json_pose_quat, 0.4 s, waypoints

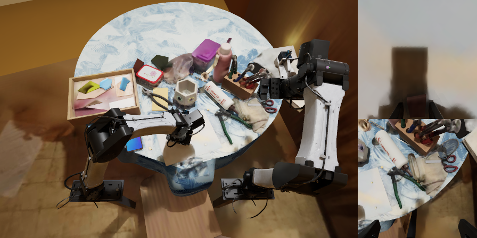R 274 -355 301, 44 2 -90, 0 -100 -2, 95. L 221 -33 17, 18 -4 -98, -29 -96 -2, 31. Camera -127 -16 857, 48 -1 -88, -1 -100 1
{"right": {"position": [0.274, -0.355, 0.301], "rotation": [0.011, -0.974, 0.001, -0.225], "gripper": 0.095}, "left": {"position": [0.221, -0.033, 0.017], "rotation": [0.005, 0.985, -0.145, 0.092], "gripper": 0.031}}

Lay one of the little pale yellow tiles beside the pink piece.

{"left": {"position": [0.228, -0.036, 0.042], "rotation": [0.005, 0.985, -0.146, 0.088]}}
